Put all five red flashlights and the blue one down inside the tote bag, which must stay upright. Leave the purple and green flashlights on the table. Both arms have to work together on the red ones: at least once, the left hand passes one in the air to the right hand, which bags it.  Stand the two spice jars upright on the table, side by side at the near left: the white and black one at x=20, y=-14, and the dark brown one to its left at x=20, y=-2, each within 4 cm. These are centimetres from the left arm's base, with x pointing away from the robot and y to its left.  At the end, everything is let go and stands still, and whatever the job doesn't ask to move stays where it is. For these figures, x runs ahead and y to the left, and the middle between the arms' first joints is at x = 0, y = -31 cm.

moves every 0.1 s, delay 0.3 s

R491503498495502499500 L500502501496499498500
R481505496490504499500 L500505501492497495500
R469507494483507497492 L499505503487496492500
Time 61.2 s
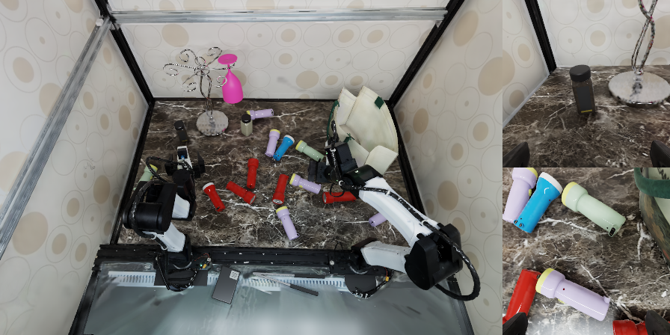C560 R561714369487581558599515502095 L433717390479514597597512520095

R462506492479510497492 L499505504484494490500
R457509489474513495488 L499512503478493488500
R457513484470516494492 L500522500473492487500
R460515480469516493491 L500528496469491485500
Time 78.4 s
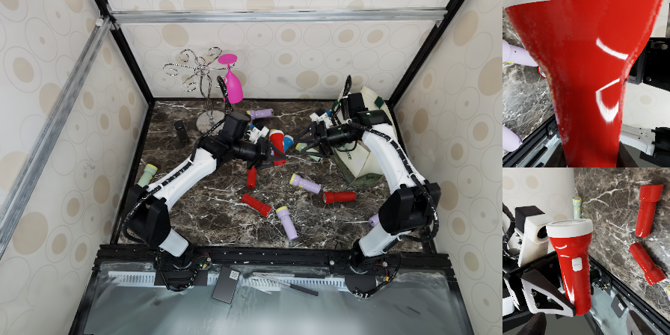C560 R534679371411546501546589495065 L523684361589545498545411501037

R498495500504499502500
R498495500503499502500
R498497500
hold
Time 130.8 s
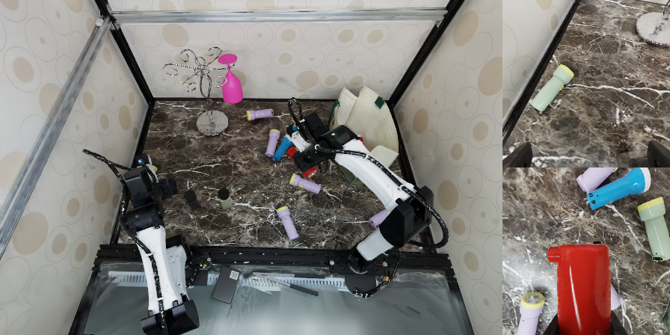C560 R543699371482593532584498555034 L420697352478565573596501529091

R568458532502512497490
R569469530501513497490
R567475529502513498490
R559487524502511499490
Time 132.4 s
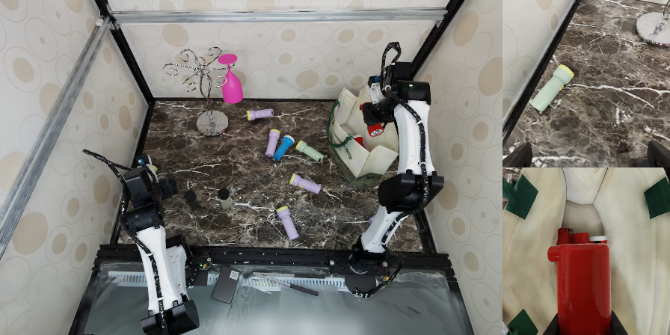C560 R599681400504590542599490512034 L420697352478565573596501529091

R501493501503500500490
R500493500
R500494499
R500494499
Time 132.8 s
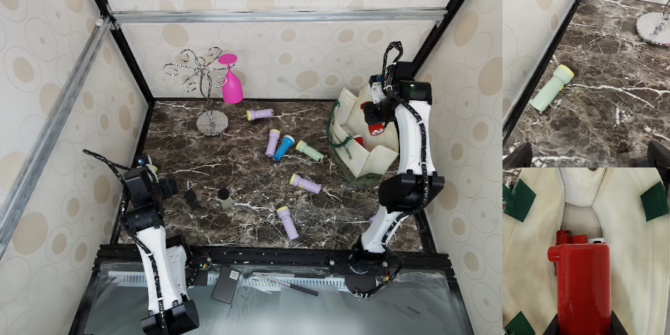C560 R600681401504590544599489512034 L420697352478565573596501529091

R500494499
R500494499
R500495498
R500497498
R500497498
R500499498
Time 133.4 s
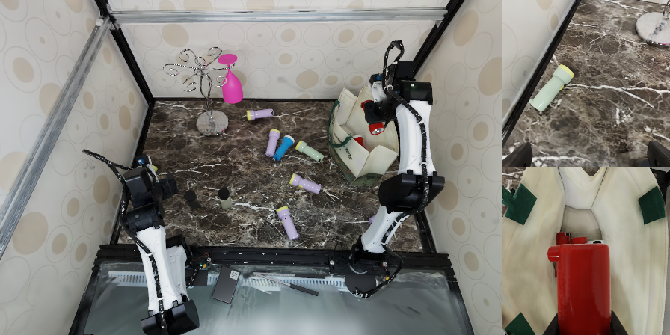C560 R600680401504589545599489512034 L420697352478565573596501529091

hold
hold
hold
R500502500
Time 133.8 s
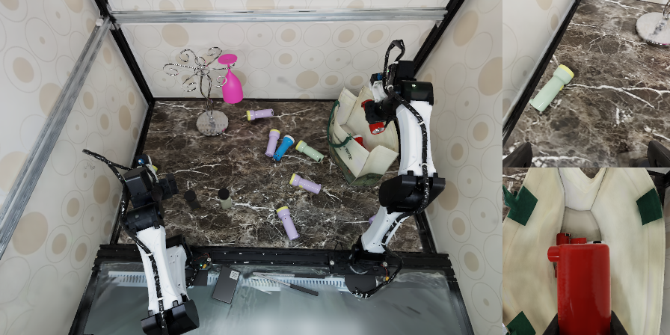C560 R600679401504589546599489512034 L420697352478565573596501529091

R500502500
R500502500
hold
R500502500
hold
R500513501498500502490
R500524503498500503490
R501539506496501506490
R501546510497501508490
R500552515498501509490
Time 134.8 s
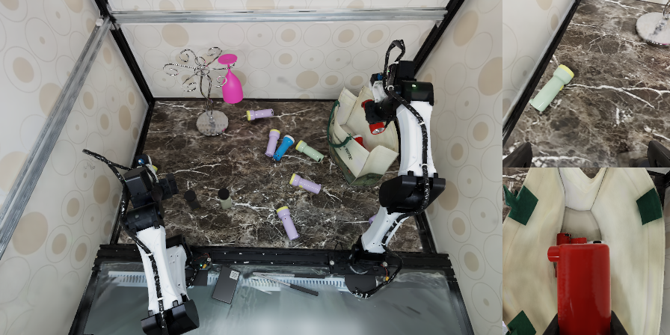C560 R600681401504589545599490512034 L420697352478565573596501529091

R498559518498501510490
R495561520495502508490
R493563522491502506490
R490561521487502501490
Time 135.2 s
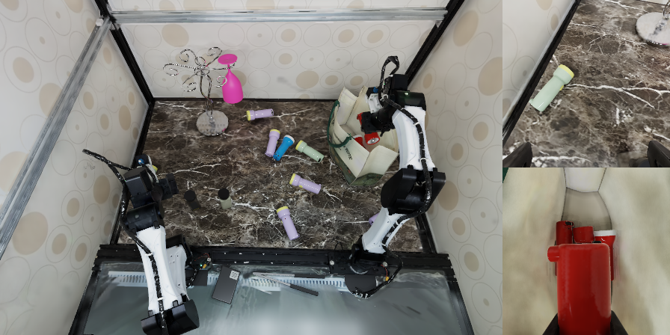C560 R601697401498593538599498511034 L420697352478565573596501529091

R488558515483502497490
R488544511487501496490
R488533508491501496490
R492526503494501497490
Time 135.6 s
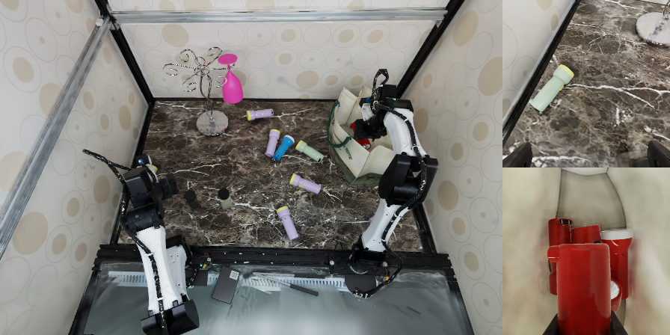C560 R601715405494596528600503509034 L420697352478565573596501529091

R495523503496502498490
R497519503497501498490
R497517502497501499490
R497517500496501499519
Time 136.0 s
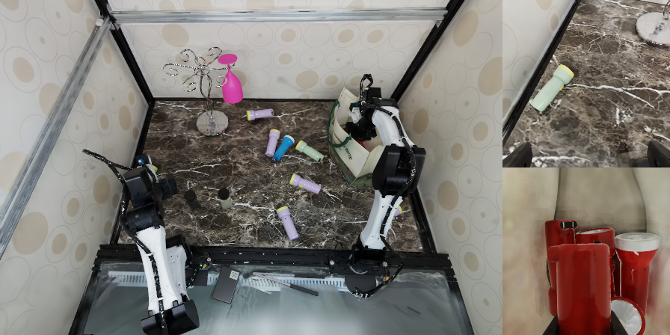C560 R597724408496598521599502510034 L420697352478565573596501529091

R497518498496501499519
R497517498496501499517
R497517497496500499500
R497518496495500499500
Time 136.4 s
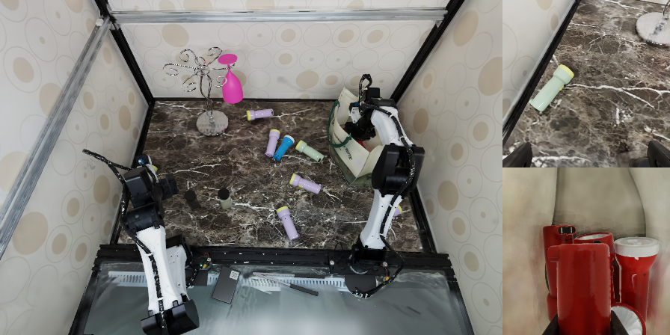C560 R598724409496598522600502509043 L420697352478565573596501529091

R497518495495500499500
R497517495495500499500
R498513495496500499500
R499506497
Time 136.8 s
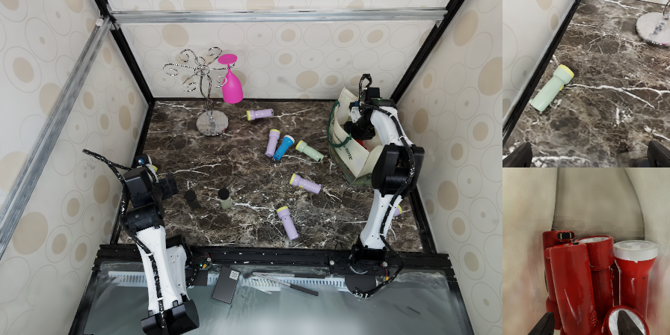C560 R597725410497597522600501509052 L420697352478565573596501529091

hold
hold
hold
R503487498504500502500
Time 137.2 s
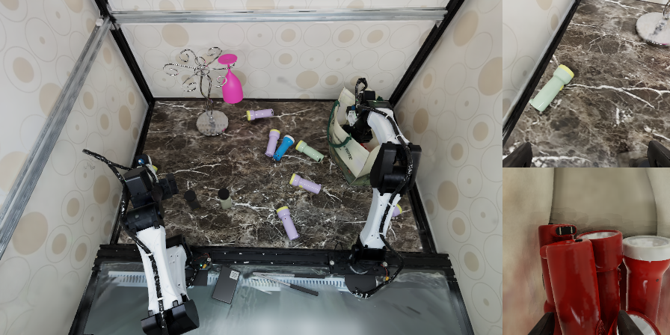C560 R597729409497598518600501509052 L420697352478565573596501529091

R506475496507500504500
R510454493513500505500
R512432494519500506500
R513412493522498503500
R510405492522497500500
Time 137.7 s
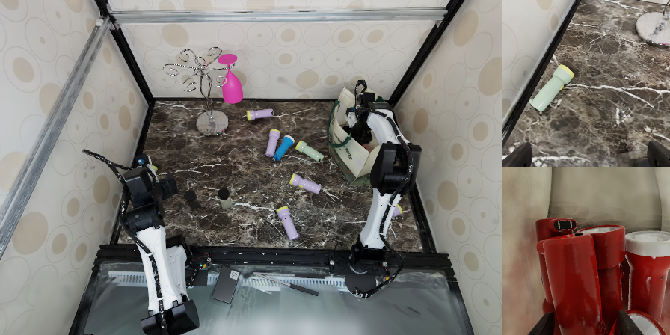C560 R597729407497598518600502509052 L420697352478565573596501529091

R502408489516495496500
R499411488512495493500
R489421485509496492500
R480433479505497492500
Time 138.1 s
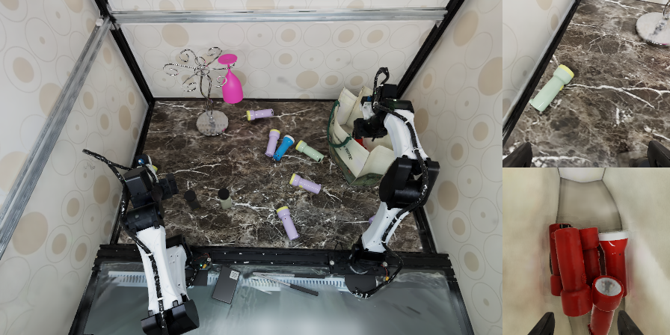C560 R601707404496593536600501507052 L420697352478565573596501529091

R464448473502499494500
R455456473501502497500
R446467472500505499500
R443471474500507501500
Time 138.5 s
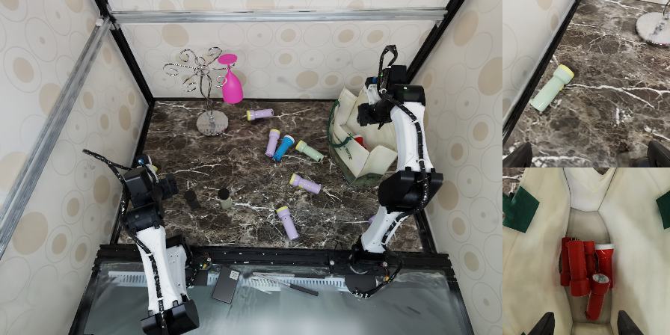C560 R596684404501589545599493512052 L420697352478565573596501529091

R445486480498511503500
R449501486495515504500
R452525494491521506500
R452539500489524508500
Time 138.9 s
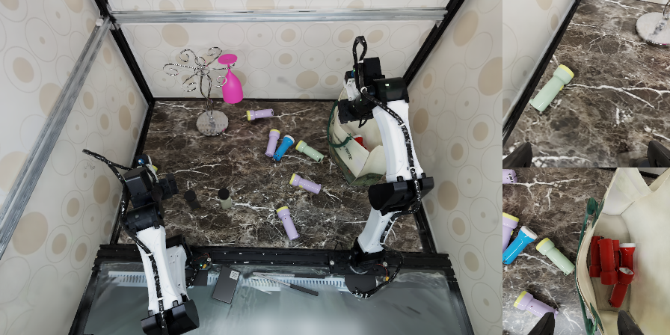C560 R575673398501588547599492513052 L420697352478565573596501529091

R455553507488528510500
R457560513488530512500
R462565518489531513500
R463567520489530514500
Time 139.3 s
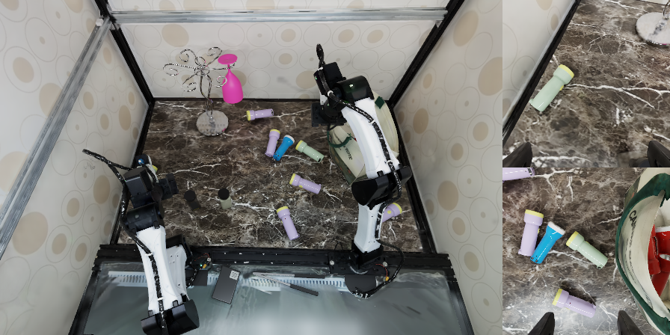C560 R556682396502593537600498500052 L420697352478565573596501529091

R466561520491527513500
R468553519492524513500
R472541515494520512505
R476531513496516511505
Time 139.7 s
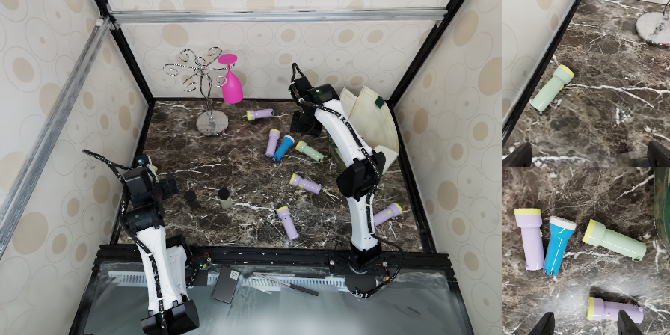C560 R544705401502597523596505472052 L420697352478565573596501529091

R481516511499512509500
R484507509500509507500
R489500507501505505500
R492497505501503504500
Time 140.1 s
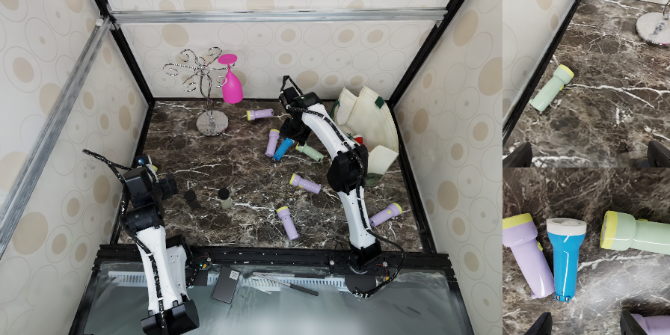C560 R537722405497599514588509453056 L420697352478565573596501529091

R496496503501501503500
R496495503
R497496503
R497496503
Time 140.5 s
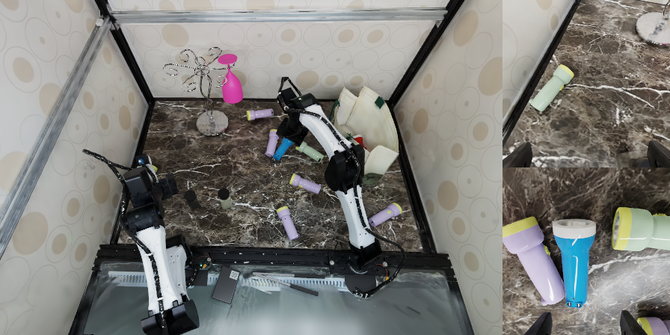C560 R535724406495599514585512448056 L420697352478565573596501529091

R498496502
R499497502
hold
hold
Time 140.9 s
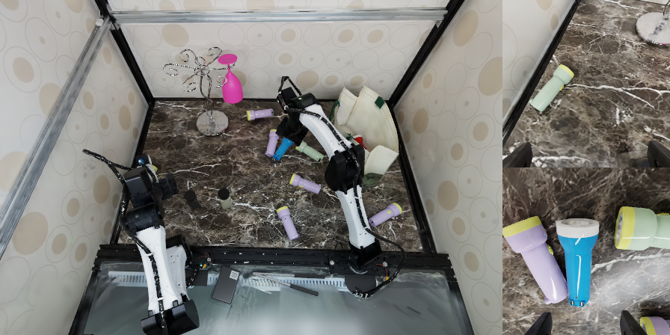C560 R534723406493599515584513448056 L420697352478565573596501529091

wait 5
R500510504500502500500
R500520507500503500500
R500529509499503500500
R500535508499503500500
R500536507
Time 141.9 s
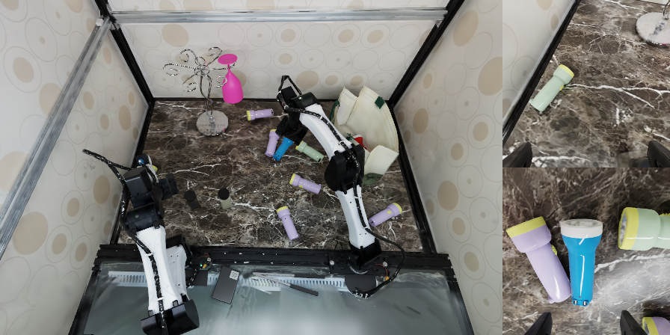C560 R534723407492599515584514448056 L420697352478565573596501529091

R499535506
R498532508
R498531508
R499527507
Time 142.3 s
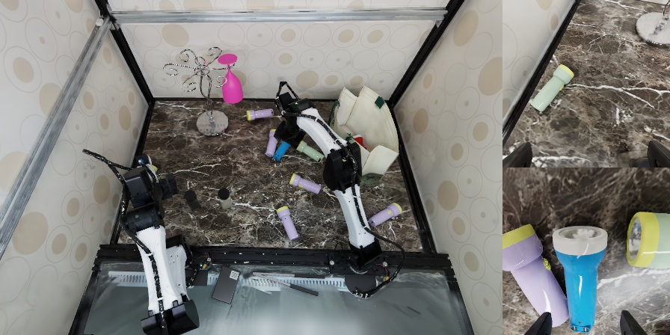C560 R533733409493599514583513447056 L420697352478565573596501529091

R500523505
R501515503
R502509502
R502506500
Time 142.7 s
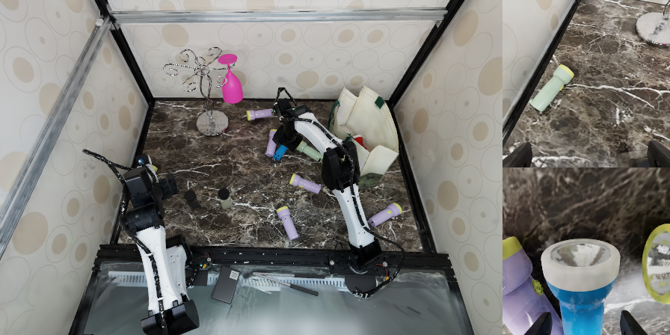C560 R532741410493599515583514447056 L420697352478565573596501529091

R503506499
R503506499
R503506498
R503506498
R503504499
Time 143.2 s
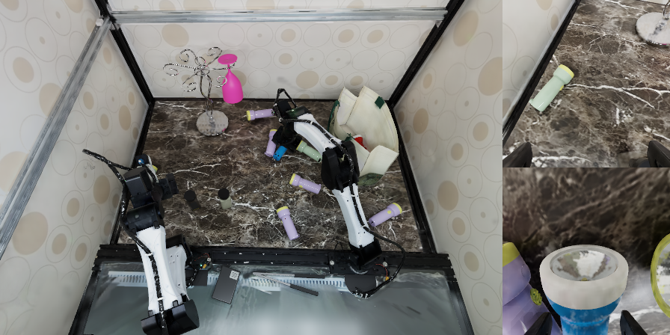C560 R532742411492598516583515447056 L420697352478565573596501529091

R502502500
hold
hold
hold
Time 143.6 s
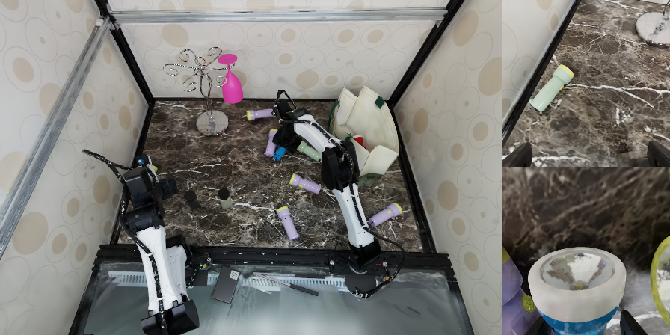C560 R532744411492599515583515446056 L420697352478565573596501529091

hold
R500500499499500500481
R500500499500500500481
R500500500500500500469
R500500500500500500479
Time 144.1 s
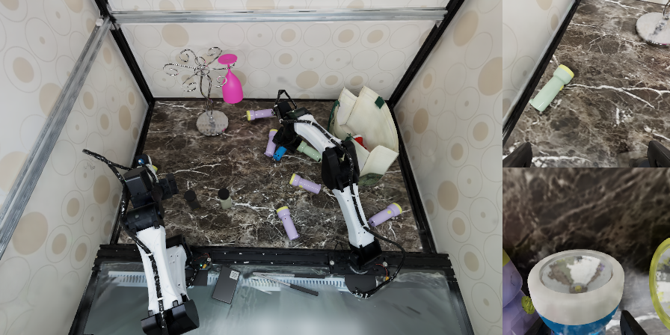C560 R532744411492599515583515446052 L420697352478565573596501529091

R500500500500500500468
R500500500500500500468
R501488499500500500468
R501476498
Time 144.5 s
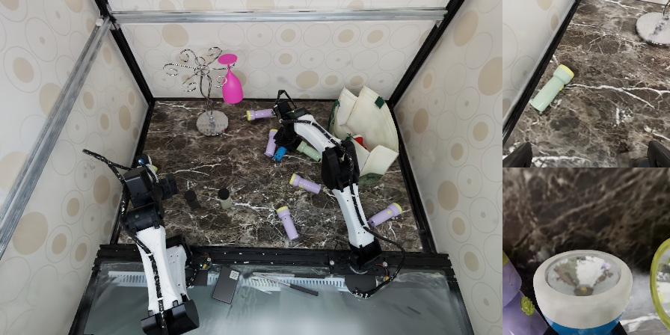C560 R532744411492599515583515446034 L420697352478565573596501529091

R503458496
R504442497502499499490
R513429492505495498490
R524422486507491495490
